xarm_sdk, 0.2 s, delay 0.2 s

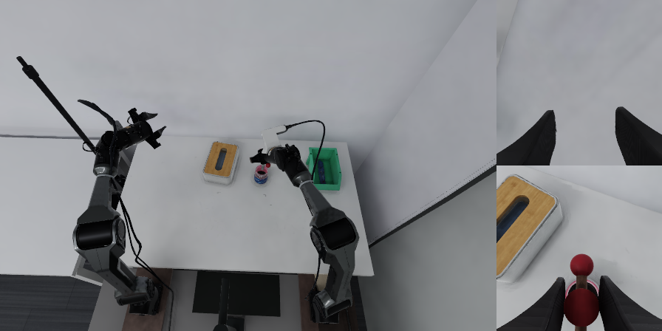R 475 -81 197, 57 27 -78, 39 -92 -3, 23. L 520 298 302, 83 -31 -47, 56 55 62, 44. Camera -87 -33 1006, 53 1 -85, 4 -100 2
right.set_servo_cartesian([475.3, -81.0, 197.2, -178.0, -39.0, 21.8])
right.set_gripper_position(220)
left.set_servo_cartesian([519.9, 298.3, 301.6, 127.1, 39.1, 94.7])
left.set_gripper_position(424)

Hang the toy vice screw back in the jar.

right.set_servo_cartesian([490.4, -79.3, 207.7, -182.8, -44.2, 25.1])
right.set_gripper_position(0)
left.set_servo_cartesian([522.0, 296.4, 290.1, 129.3, 39.5, 95.6])
left.set_gripper_position(435)
